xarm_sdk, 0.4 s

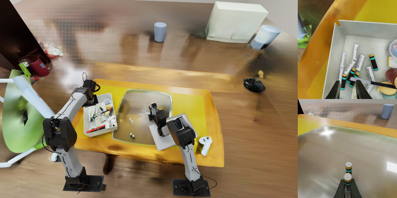R 514 -65 33, 88 41 -23, 42 -91 1, 10. L 463 378 145, 33 38 -87, 49 -85 -18, 25. Camera -54 -48 887, 62 0 -79, 3 -100 2
right.set_servo_cartesian([514.0, -64.6, 33.0, 178.6, -76.7, 26.3])
right.set_gripper_position(88)
left.set_servo_cartesian([462.8, 377.7, 144.9, -168.1, -27.6, 24.6])
left.set_gripper_position(226)

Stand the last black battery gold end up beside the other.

right.set_servo_cartesian([515.7, -64.6, 31.5, 178.2, -76.2, 26.6])
right.set_gripper_position(496)
left.set_servo_cartesian([462.8, 378.0, 145.1, -168.1, -27.7, 24.6])
left.set_gripper_position(220)
